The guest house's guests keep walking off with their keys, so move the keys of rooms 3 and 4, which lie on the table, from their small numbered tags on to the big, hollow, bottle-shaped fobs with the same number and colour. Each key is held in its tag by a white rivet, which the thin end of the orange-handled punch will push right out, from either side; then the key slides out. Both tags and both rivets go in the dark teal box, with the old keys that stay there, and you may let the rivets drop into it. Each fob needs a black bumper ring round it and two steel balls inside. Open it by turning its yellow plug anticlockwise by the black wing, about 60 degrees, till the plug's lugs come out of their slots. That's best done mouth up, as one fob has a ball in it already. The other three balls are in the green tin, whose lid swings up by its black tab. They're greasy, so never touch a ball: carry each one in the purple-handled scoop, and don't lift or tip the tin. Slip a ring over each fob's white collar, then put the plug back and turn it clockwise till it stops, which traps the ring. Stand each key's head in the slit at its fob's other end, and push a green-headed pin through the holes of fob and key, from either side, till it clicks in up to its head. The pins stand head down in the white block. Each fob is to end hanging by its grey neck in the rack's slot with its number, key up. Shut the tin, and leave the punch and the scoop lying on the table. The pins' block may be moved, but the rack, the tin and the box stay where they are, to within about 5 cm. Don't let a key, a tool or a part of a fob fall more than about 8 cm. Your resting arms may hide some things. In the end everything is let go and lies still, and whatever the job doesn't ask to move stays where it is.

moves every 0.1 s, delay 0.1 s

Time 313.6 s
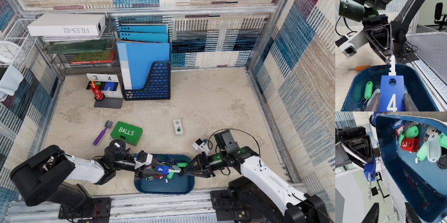C556 R519694309409537480539592492035 L498694311598515485484501401029

R490477509502500510500
R494482504502498508500
R496486500502497506500
R497488498502497505500
R498490498502497504500
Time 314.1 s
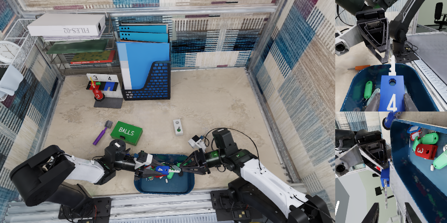C556 R515690312406530482532594492035 L498694310598515485484500401029

R499493499501498503500
R499495499
R499496500
R500498500
R500499501
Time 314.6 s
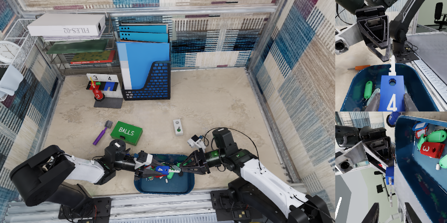C556 R515688311406527480529595492035 L498694310598515485484500401029

hold
hold
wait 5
R494502498501500498491
R487503496501500497491
R483505497501501496494
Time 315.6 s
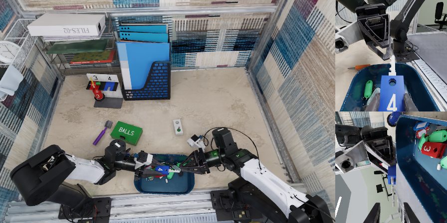C556 R514688310406528479530595493029 L498695311598515485485500401029

R482507501501504496500
R484510504500506497500
R485512505499506498500
R490510507499506498500
R494508507500506499500
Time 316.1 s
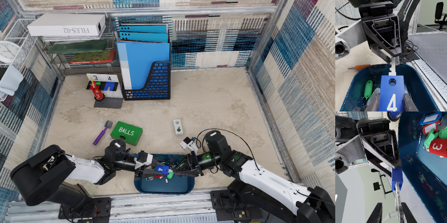C556 R508688307407530477532595496026 L498695311598515485485500401029

R498506506500505499500
R499506504501504499500
R500506503500503499500
R500507502
R501506501
